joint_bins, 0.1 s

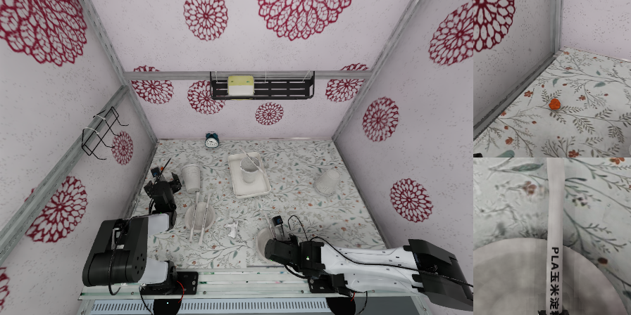R joints 75 71 29 -29 29 54, 140 -102 37, 55 16 -82, 28 -96 0, 8. L joints 5 88 23 49 -22 -5, 382 397 126, 87 44 -24, 45 -89 -1, 91. Camera -54 60 800, 64 -1 -77, -1 -100 0

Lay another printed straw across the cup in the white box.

129 126 129 125 128 128 0 128 128 128 128 128 128 255
